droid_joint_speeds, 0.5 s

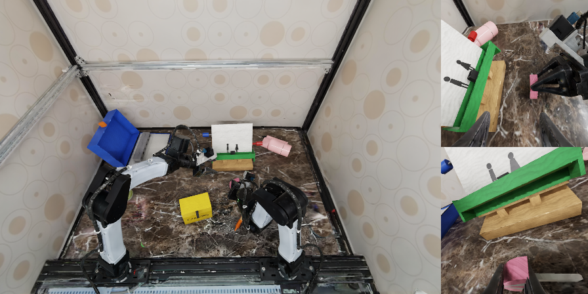R joints 36 111 20 72 22 36, 351 -133 57, 93 20 -31, 4 -89 -45, 22. L joints -28 112 75 -5 44 41, 379 -33 154, 14 -87 -48, -99 -8 -14, 55. Camera -127 -55 897, 64 -1 -77, -1 -100 0

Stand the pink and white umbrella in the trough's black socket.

[-0.01, -0.62, 0.08, -0.70, -0.01, 0.03, 0.89, 0.00, 0.00, 0.00, 0.00, 0.00, 0.00, 0.41]
